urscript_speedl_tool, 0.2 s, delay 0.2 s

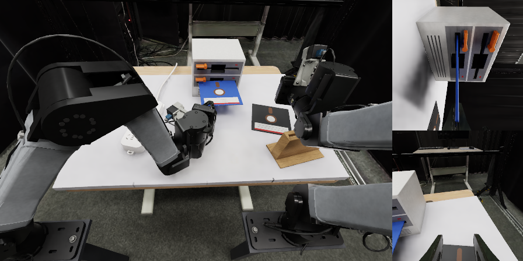R 279 306 438, 14 22 97, 99 0 -14, 39. L 54 389 424, 30 2 95, -1 -100 3, 3. Camera 465, 2 78 63, 100 -2 0

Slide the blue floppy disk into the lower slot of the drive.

speedl(in_tool([0.000, 0.000, 0.000, 0.00, 0.00, 0.00]), a=5) # right
rq_move(144) # right
speedl(in_tool([0.014, -0.003, 0.015, 0.00, -0.02, 0.00]), a=5) # left
rq_move(255) # left
